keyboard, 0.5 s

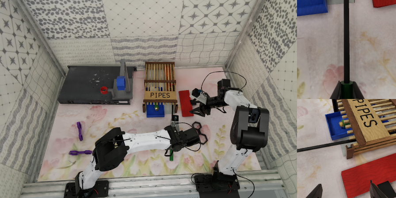R 223 820 510, -73 65 21, 28 1 96, 67. L 104 865 356, 4 85 53, 100 2 -9, 17. Camera 928, -2 82 57, 100 2 0

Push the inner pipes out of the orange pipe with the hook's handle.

L> d1 w53 e1 x17
